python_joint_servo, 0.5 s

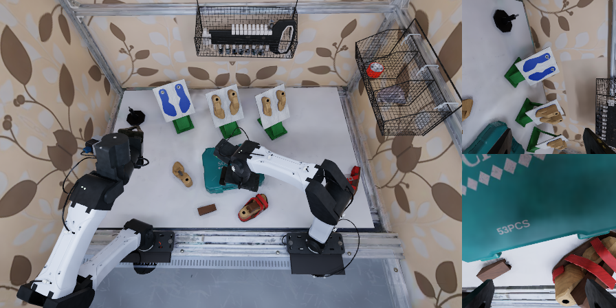R joints 53 102 76 -61 -4 63, 190 -28 101, -3 10 -99, -17 -98 -10, 89. L joints -19 44 58 -44 -22 -87, 264 285 322, 88 10 -47, 48 -21 85, 66. Camera -122 -27 947, 47 3 -88, 1 -100 -2
right.servo_j([0.931, 1.772, 1.329, -1.062, -0.077, 1.106])
right.gripper.move(0.089)
left.servo_j([-0.332, 0.776, 1.018, -0.772, -0.389, -1.522])
left.gripper.move(0.066)

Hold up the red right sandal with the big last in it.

right.servo_j([0.767, 1.550, 1.091, -1.058, -0.181, 1.367])
right.gripper.move(0.090)
